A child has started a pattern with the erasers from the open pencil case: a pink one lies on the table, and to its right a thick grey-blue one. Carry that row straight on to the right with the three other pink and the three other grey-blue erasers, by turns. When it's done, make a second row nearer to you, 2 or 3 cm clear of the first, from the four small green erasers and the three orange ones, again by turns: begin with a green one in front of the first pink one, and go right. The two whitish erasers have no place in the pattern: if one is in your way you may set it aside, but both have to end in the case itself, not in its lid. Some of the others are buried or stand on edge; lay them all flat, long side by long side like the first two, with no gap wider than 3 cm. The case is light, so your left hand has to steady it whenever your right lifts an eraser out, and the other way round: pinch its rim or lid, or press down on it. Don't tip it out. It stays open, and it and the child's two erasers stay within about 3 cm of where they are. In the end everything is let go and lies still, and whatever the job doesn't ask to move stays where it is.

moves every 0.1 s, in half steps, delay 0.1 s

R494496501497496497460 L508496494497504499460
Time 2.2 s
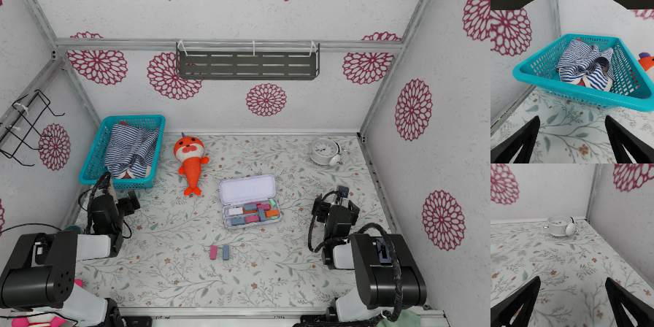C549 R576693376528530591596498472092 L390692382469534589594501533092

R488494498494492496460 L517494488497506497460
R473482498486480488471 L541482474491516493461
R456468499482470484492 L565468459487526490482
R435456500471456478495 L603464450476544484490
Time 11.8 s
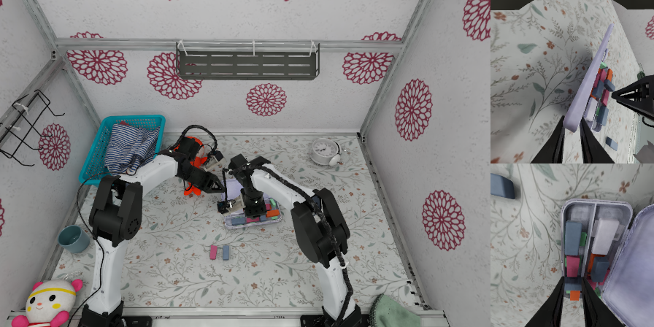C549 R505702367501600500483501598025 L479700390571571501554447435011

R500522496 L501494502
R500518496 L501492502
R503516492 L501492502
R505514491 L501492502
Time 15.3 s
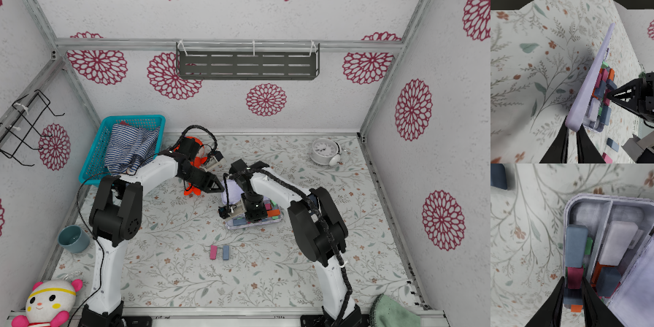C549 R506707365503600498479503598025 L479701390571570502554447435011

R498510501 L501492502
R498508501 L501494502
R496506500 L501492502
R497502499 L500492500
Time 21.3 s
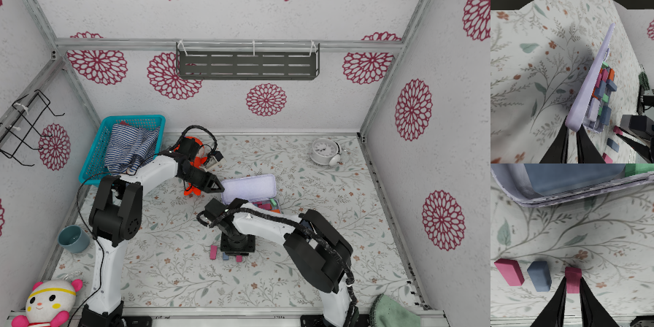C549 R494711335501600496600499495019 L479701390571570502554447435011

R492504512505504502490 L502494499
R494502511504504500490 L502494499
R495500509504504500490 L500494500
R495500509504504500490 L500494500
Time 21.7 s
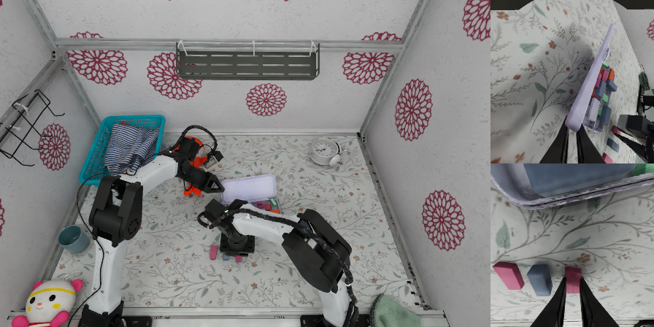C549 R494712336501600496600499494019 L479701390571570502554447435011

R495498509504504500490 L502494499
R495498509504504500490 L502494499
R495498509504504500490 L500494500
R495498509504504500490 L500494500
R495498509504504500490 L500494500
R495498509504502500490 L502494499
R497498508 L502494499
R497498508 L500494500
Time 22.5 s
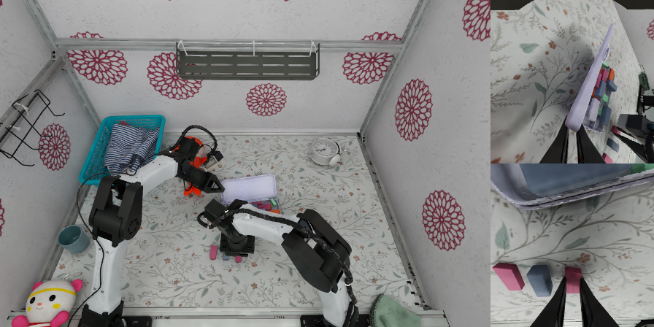C549 R494712336500600496600499493019 L479701390571570502554447435011

R495498509 L500496500
R495498509 L500496500
R495498509 L502494499
R494498507 L500494500
R495498509 L500496500
R497498508 L500496500
R495498509 L502494499
R496498506 L502496499
R494498507 L500496500
R497498508 L500496500
R495498509 L502496499
R496498506 L500496500
R494498507504500500514 L502496499
R495498509504500500510 L500496500
R495498509504500500507 L502496499
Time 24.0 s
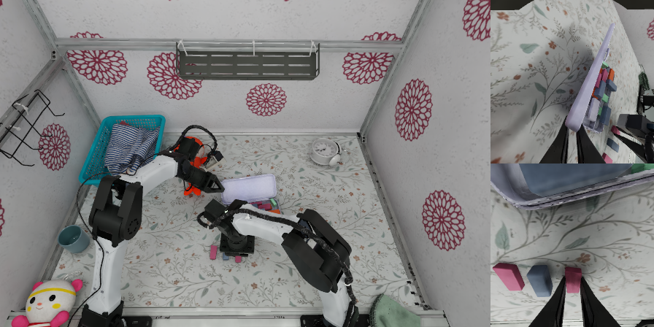C549 R494712336500600496600499493030 L479700390571570502554447435011

R497498508 L502496499
R499496507 L500496500
R498496505 L500496500
R494476511506500504500 L502496499
R491456515507500506500 L502496499
R492428517507500506500 L500496500
R494404518507500506500 L500496500
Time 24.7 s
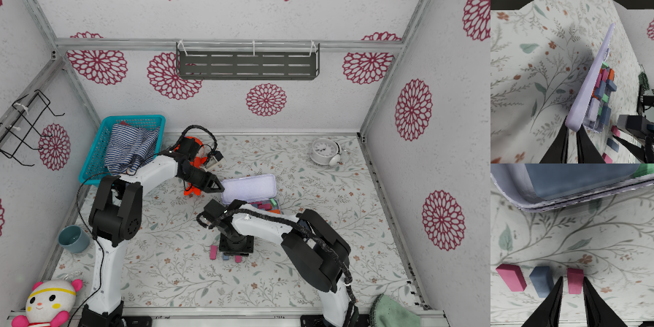C549 R493710337500600497600500493029 L479700390571570502554447435011

R519390535506496504500 L500496500
R547384549507490501500 L500496500
R584410586508482499500 L502496499
R608440611507472497500 L500496500
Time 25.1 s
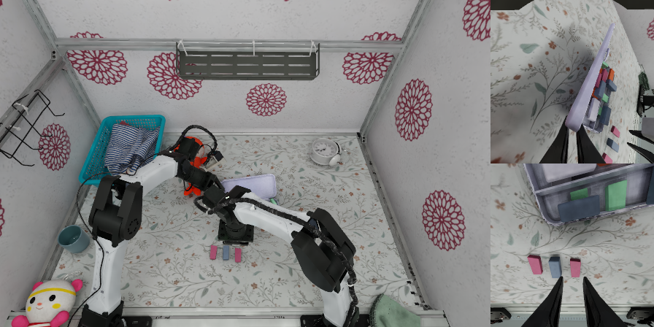C549 R495698344498600499600502494029 L479700391571570502554447435011

R610466616509466496500 L500496500
R599478614510462498500 L502496499
R570498592510462498500
R547512574508464499500
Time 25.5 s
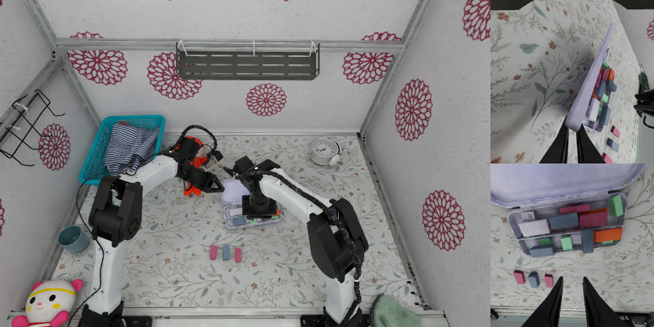C549 R512695362499600502600501503029 L479700391571570502554447435011

R522522547506470499500
R505522533507476501500
R498516520508484503500
R497512514505488502500
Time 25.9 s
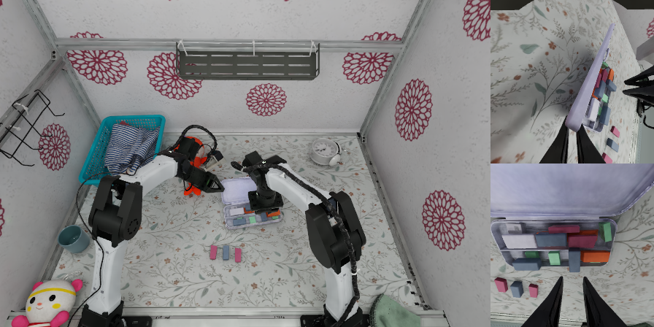C549 R515699367498600504599501515029 L479700391571570502554447435011

R502510506503492501500
R502506506
R506504504
R505504502
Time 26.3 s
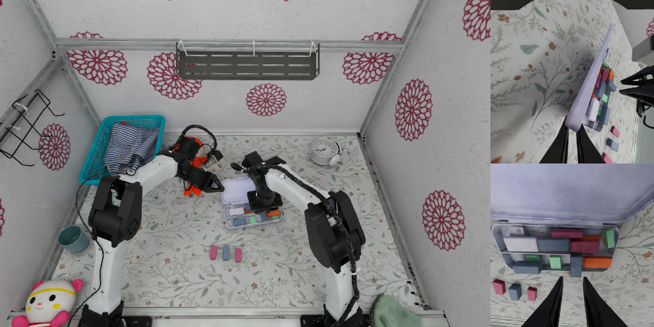C549 R514699368498600505599502517029 L479700391571570502554447435011

R505504502
R507504501
R507504501
R507504501
R507504501
R507504501
R507504501
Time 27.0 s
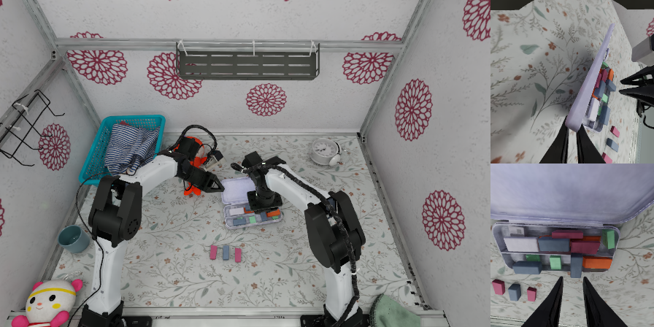C549 R514700368498600505598501518029 L479700391571570502554447435011

R505502502
R503500503
R503498503
R503498503
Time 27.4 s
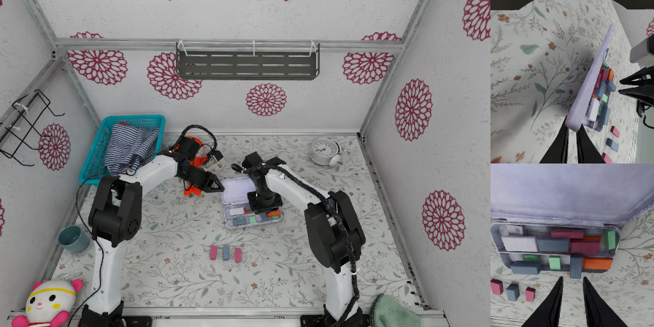C549 R515700368498600505598501518029 L479700391571570502554447435011

R503498503
R503498503
R503498501
R503498501
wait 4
R503504503503502501500
R504512505504502500500
R504518505
R501516506507502501500
R498512510507502501500
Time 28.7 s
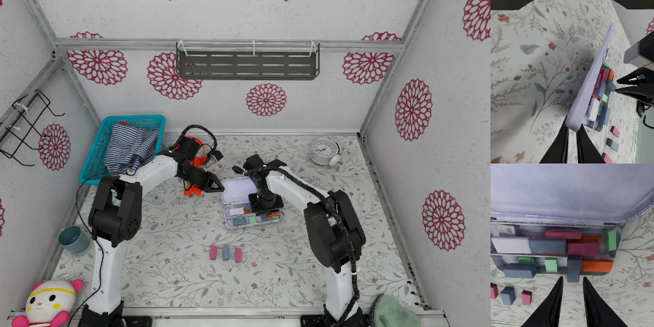C549 R516703368498600505598501518029 L479700391571570502554447435011

R499508509505502502500
R498506510
R498510505
R499512503
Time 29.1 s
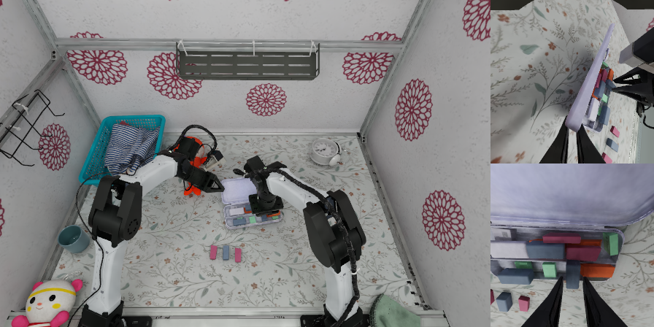C549 R516705368498600506598501518029 L479700391571570502554447435011

R498510501
R497506503
R497504503
R497504503
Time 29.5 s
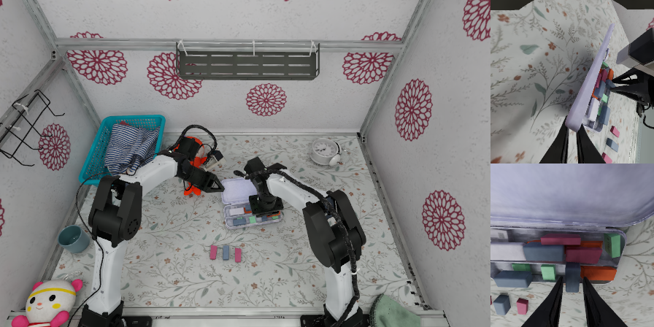C549 R516705368497600507598501518029 L479700391571570502554447435011

R498504501
hold
hold
hold
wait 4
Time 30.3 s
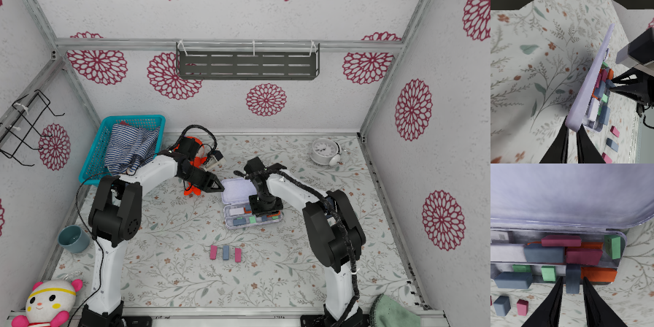C549 R515706369497600507598501518029 L479700391571570502554447435011

hold
hold
hold
R500500500500500500480
R500500500500498500480
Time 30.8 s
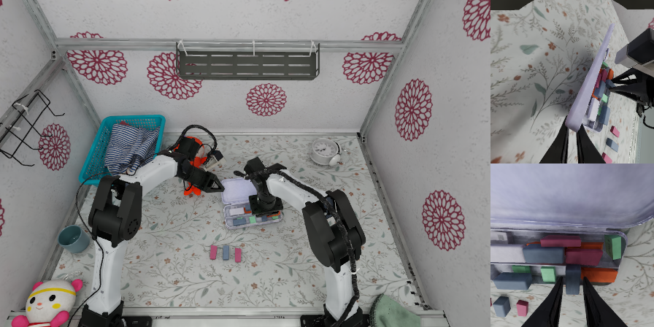C549 R515706369497600507598501517020 L479700391571570502554447435011

R499500498500498500490
R500500500500498500494
R500500500500498500495
R500500500500498500495
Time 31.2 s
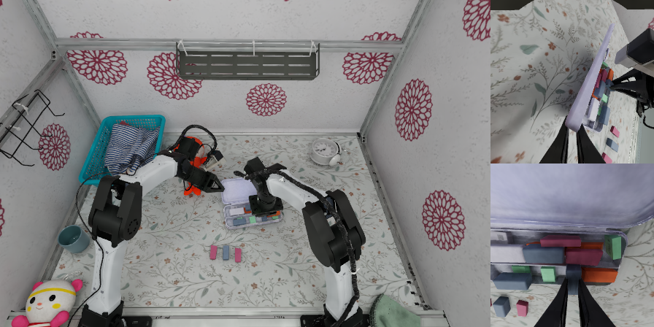C549 R515706369497600507598501517015 L479700391571570502554447435011

R497480503503498501504
R493462509506498504500
R492442506506500504490
R491424504507500506490
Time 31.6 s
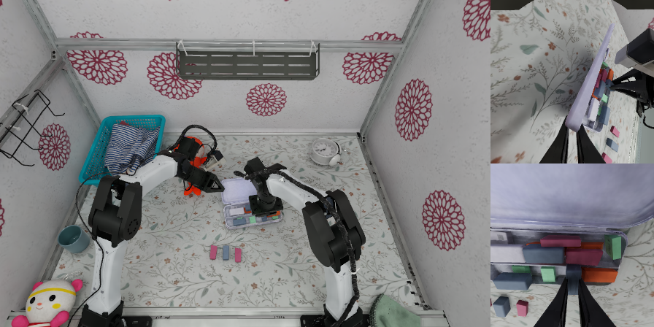C549 R516706368498600507599501517015 L479700391571570502554447435011

R479412476504506505504
R470408445501510506500
R454422398498520505500
R440440365498526505500
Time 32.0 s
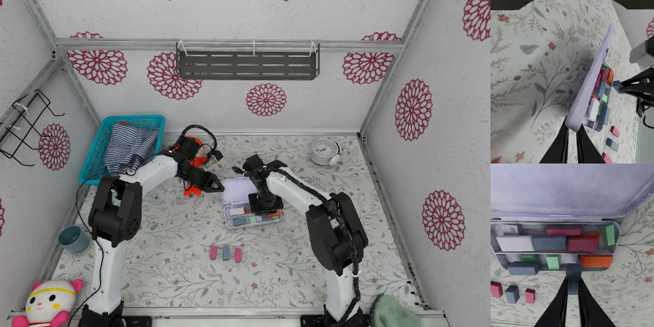C549 R513698363498600506599502513015 L479700391571570502554447435011

R440474349495532504490
R448498353493536503490
R462522395495536504504
R469538428499532507500
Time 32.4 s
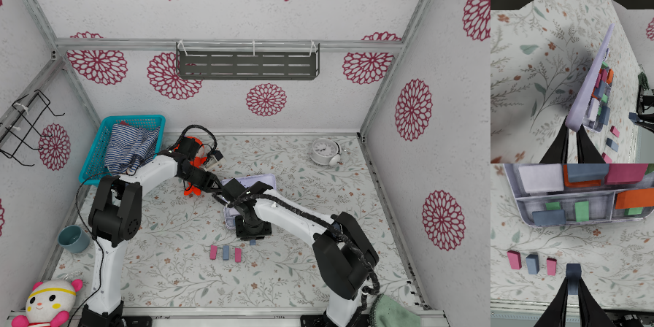C549 R504699338500600501600500504015 L479700391571570502554447435011

R479540470504524509500
R482538494509516507490
R484526509513508505490
R488524514512502503504
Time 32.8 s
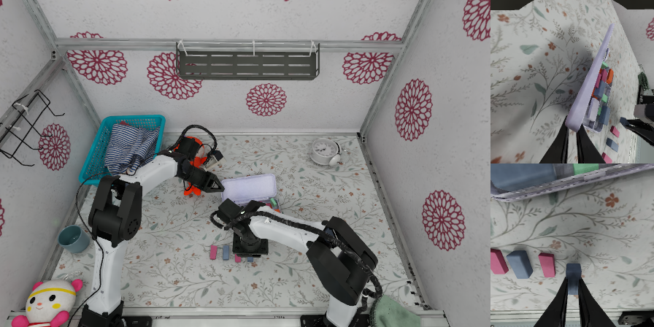C549 R503707334500600502600501493015 L479700391571570502554447435011

R494520511511500500500
R496516510508500499500
R496506506506500499500
R495500504504500500490
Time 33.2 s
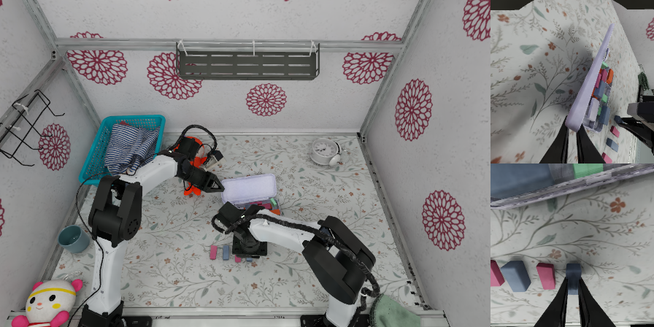C549 R503710336499600505600501492015 L479700391571570502554447435011

hold
R497498499504498498504
hold
hold
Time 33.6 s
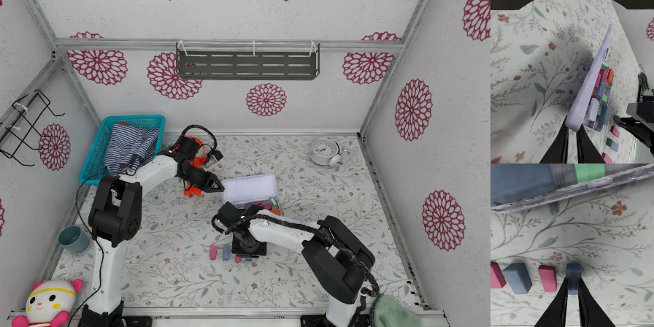C549 R502710336499600506600501492015 L479700391571570502554447435011

R499498498502498499490
hold
R499498498502498499504
hold
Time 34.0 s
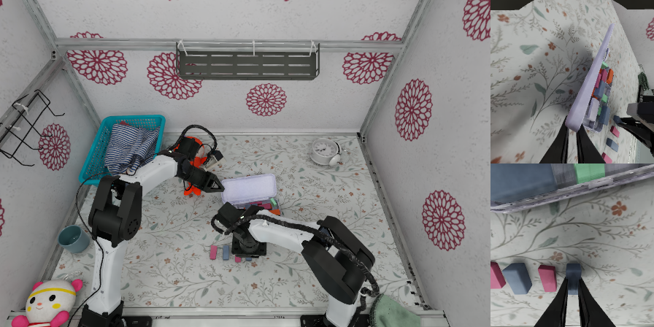C549 R502710336499600506600501492015 L479700391571570502554447435011

R499498498502498499514
R499498498502500499512
R499498498500500500508
hold
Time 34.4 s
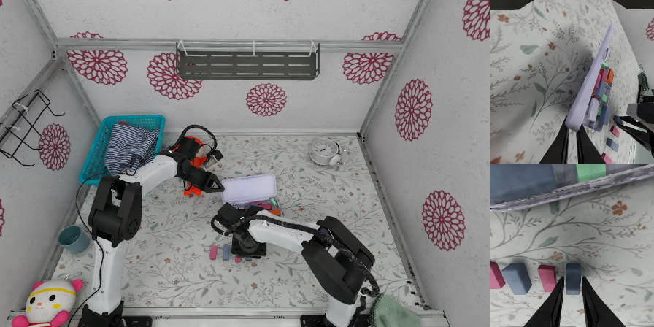C549 R502710336500600506600501493027 L479700391571570502554447435011

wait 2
R495478504503500501500
R491460508504500505500
R491436508504498505500
R489412511507498506500
R499396522504478505500
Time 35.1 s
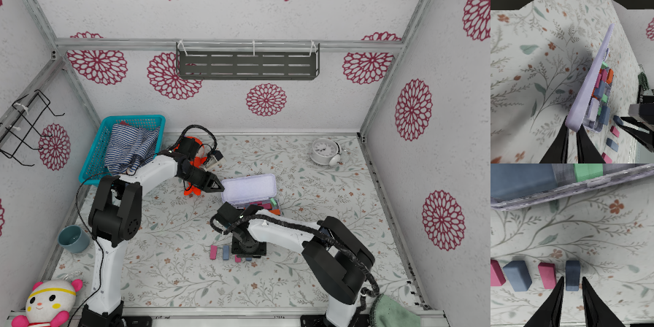C549 R502707336500600506600500493027 L479700391571570502554447435011

R513392531502458499500
R525418544498436496500
R537448552495422493500
R537472552495410493500
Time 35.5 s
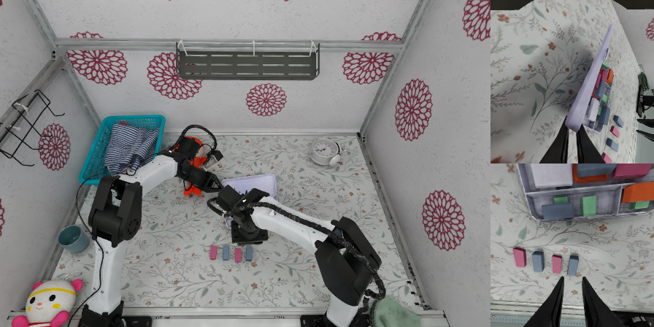C549 R504695343499600508599500514027 L479700391571570502554447435011

R530484555495404493500
R522490558494400496500
R518488562494400501500
R517486565494400502500
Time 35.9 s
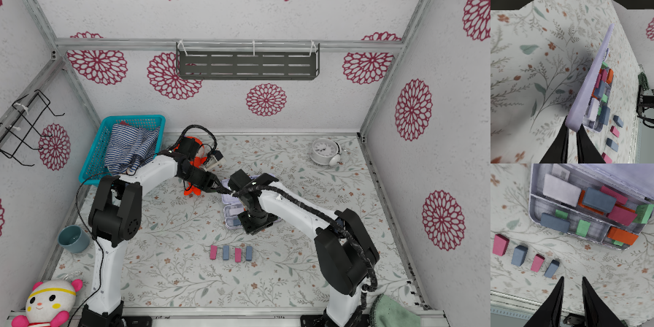C549 R510695353501600505584497554027 L479700391571570502554447435011

R518486562493400505500
R517488560493398505500
R516488558493398505500
R516490558496400506500
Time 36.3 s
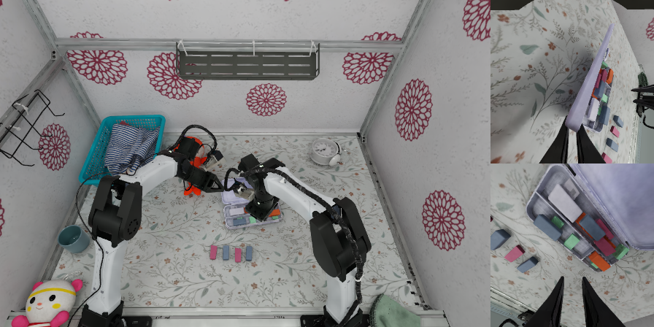C549 R513695364499600502553499585027 L479700391571570502554447435011

R517490556496402506500
R517494551496408506500
R516500548494412507500
R513514536495424504500
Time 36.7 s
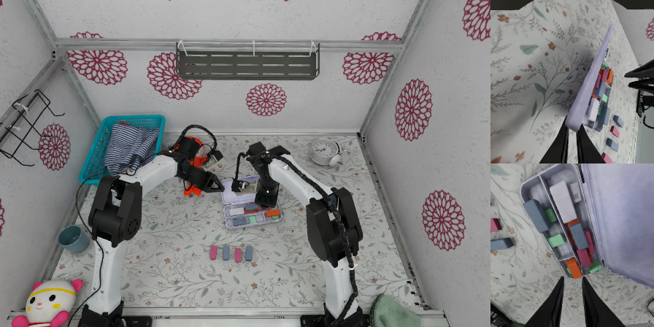C549 R517695374498600501513499599027 L479700391571570502554447435011

R512526528496434502500
R505530513499452498500
R500526511501468497500
R501520508503480497500
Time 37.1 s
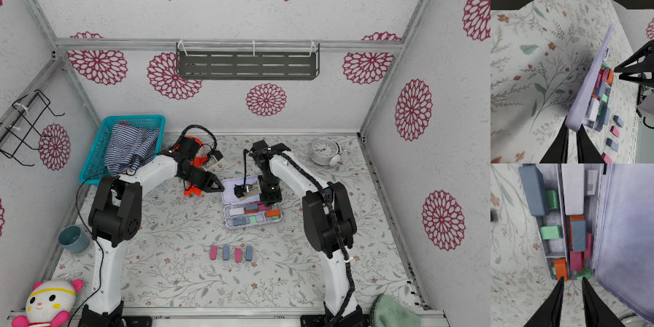C549 R518700378499600500488500599027 L479700391571570502554447435011

R503520501500488496500
R501516497498492496500
R500512496497494497500
R500508496
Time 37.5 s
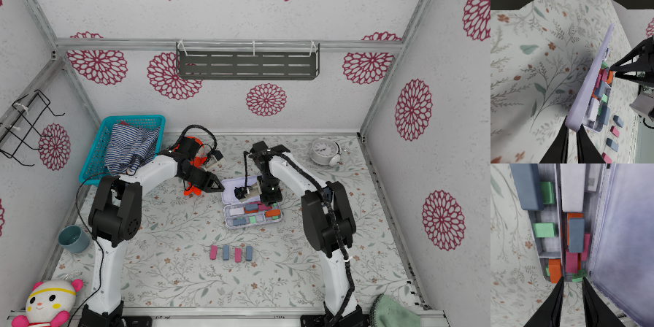C549 R519701379501600502485498599027 L479700391571570502554447435011

R501506493
R501506493
R499506494
R499506494
R501506493
R501506493
R499506494
R499506494
R499506494
R501504493
R501504493
R499504494
R499502494
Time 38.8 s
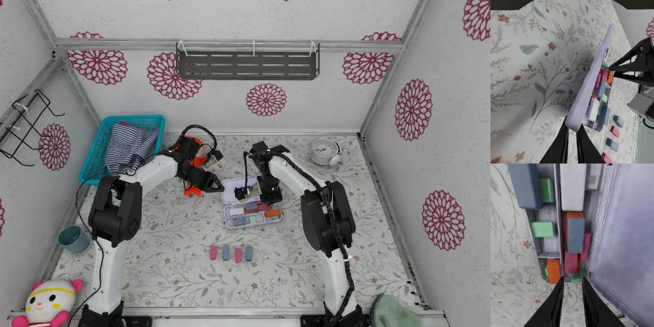C549 R519702379501600502484499599027 L479700391571570502554447435011

R499502494
R499504494
R499502494
R499502494
R499502494
R500502496
R500502496
R500502496
R498502496
R498508494
R497516493
R498522494
R497526493
R494524496
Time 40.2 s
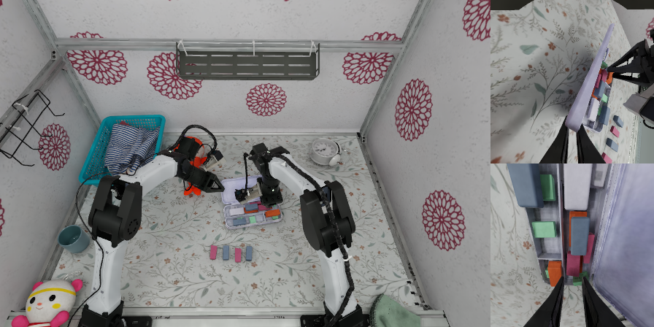C549 R519704378502600500484500599027 L479700391571570502554447435011

R495518498
R495518498
R497520497
R498518494
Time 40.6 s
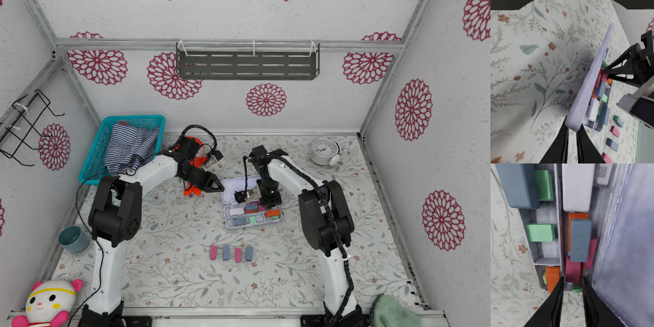C549 R519706378502600501484499599027 L479700391571570502554447435011

R497516497
R497510497
R497506497
R497504497
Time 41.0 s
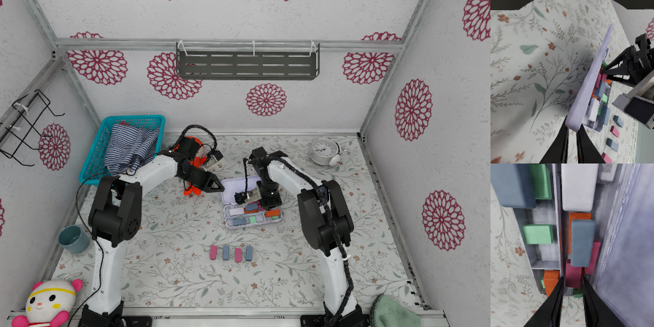C549 R519708378502600501484500599027 L479700391571570502554447435011

R497506497
R497506497
R497506497
R497504497
R497504497
R497504497
R497504497
R497504497
R497506497
R498504496
R498504496
R498504496
R497504497
R497504497
R497504497
R498504496
R498504496
R498504496
R498504496
R498504496
R498504496
R498504496
R498504496498498501483
R498504496498498501483
R498504501500498500490
R498504501500500500490
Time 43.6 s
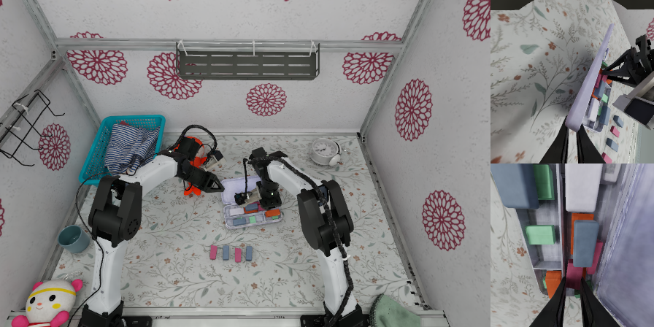C549 R519708378502600500483500599020 L479700390571570502554447435011

R498504501500500500490
R496484506503500501490
R493464509505498502490
R493442509506500504490
R493420509506502504490
R493406490505524502490
R497398467503544501490
R496416441501568502490
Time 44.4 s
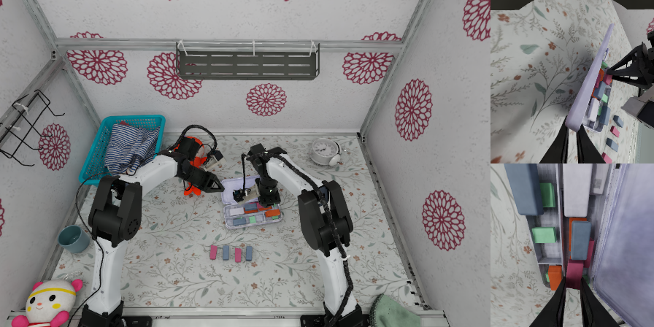C549 R517703376502600498489503599020 L479700390571570502554447435011

R494424431504586500490
R496438425505596502490
R495452428507602501490
R493458433508606503490
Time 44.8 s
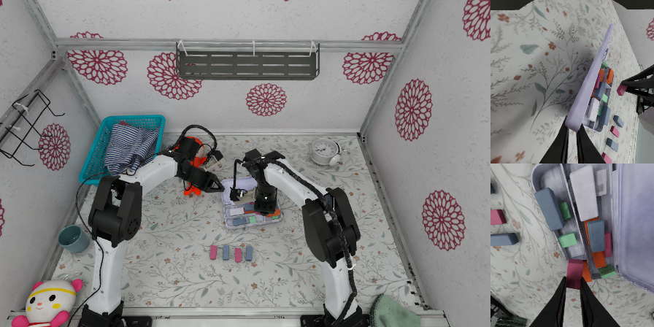C549 R516698363503600494528504596020 L479700390571570502554447435011

R492458440512608503490
R488458446515608504490
R486458447515608504490
R486460447515608504490
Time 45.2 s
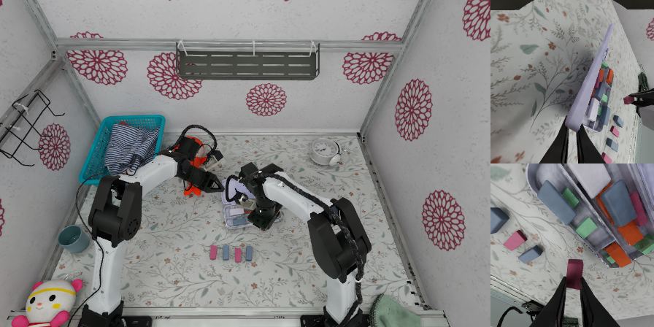C549 R515698351504600493569502572020 L479700390571570502554447435011

R486462447513610505490
R486470447513610505490
R486476447513610505490
R487504455513600505490
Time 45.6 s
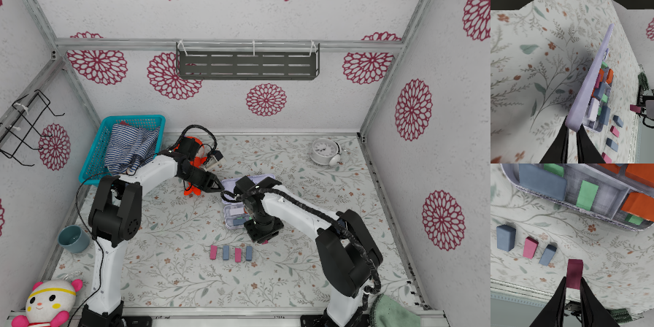C549 R513698339504600493595499532020 L479700390571570502554447435011

R487526464513590505490
R487538486514566507490
R484538504517546508490
R481526521518526512490
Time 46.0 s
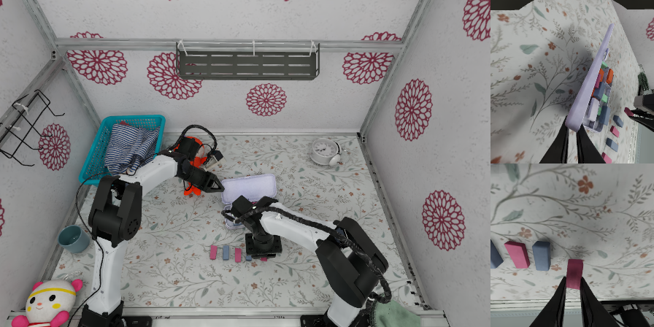C549 R513707330504600492600496499020 L479700390571570502554447435011

R481520526517516510490
R482510525515508509490
R486506523511506506490
R492498521510504504490
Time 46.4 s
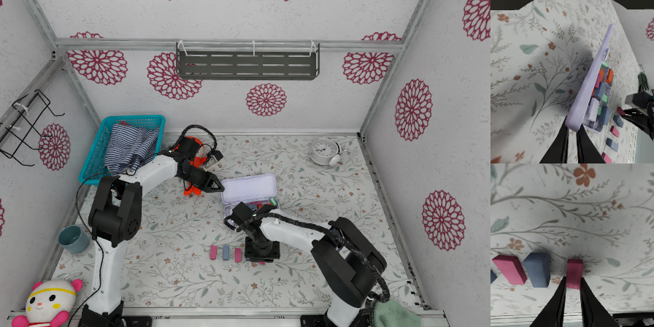C549 R512711331502600494600498494020 L479700390571570502554447435011

R492496521510504504490
R492494521510504504490
R492494521510502504490
R492496521510502504490
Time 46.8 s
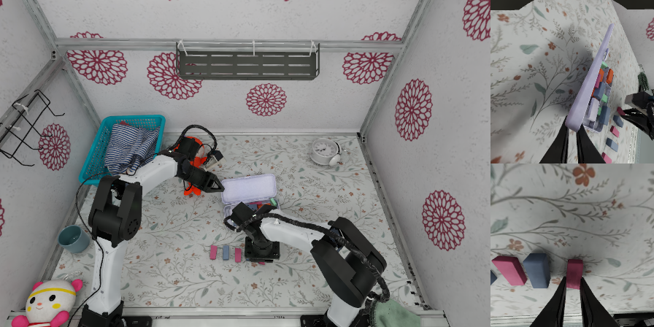C549 R512711331502600494600498493020 L479700390571570502554447435011

R492496521510502504490
R492494521510502504490
R492494521510502504490
R488478527512502508490
R483462531515504509490
R484444533515504511490
R485424532515504511490
R487442530515504509490
R490462522512502508490
R496486515510502504490
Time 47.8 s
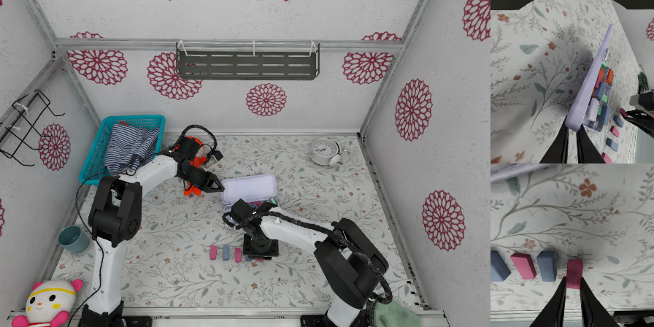C549 R511708332500600496600500493020 L479700390571570502554447435011

R496490515508502503490
R498496512507502501490
R499498513507502501490
R501502513507502501490
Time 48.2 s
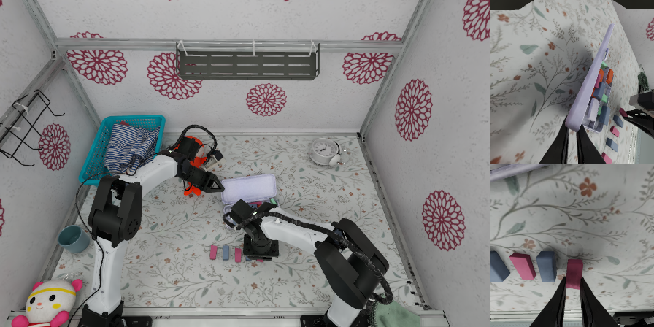C549 R511709332500600496600500493020 L479700390571570502554447435011

R500504511506502499490
R498502512507502501490
R496500515507502501490
R497498514507502501490
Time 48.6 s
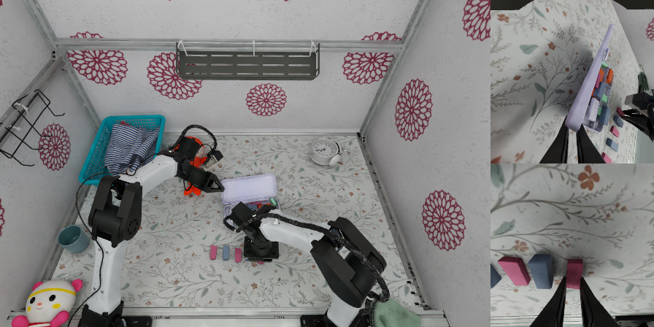C549 R511711331501600495600499493020 L479700390571570502554447435011

R497498514507502501490
R497498514507502501490
R497498514507502501490
R497496514507502501490
R497498514507502501490
R497498514507502501490
R497498514507502501490
R497496514507502501490
R493480520510504504490
R490464528512504508490
R491444530514504507490
R491424530515506509490
R489440526514504507490
R494462522511502506490
R498484516508502503490
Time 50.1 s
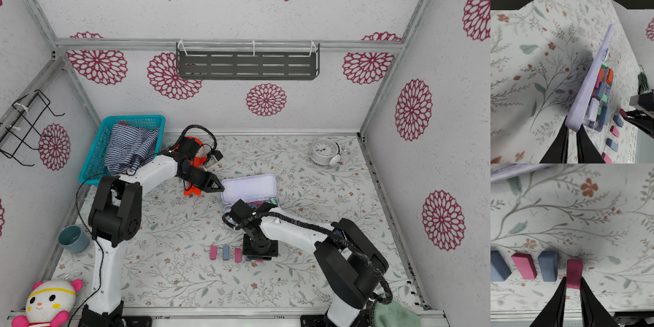C549 R510708332500600497600500493020 L479700390571570502554447435011

R498486516508502503490
R499494513507502501490
R502500510507502501490
R502504510506502499490
R501504513506502499490
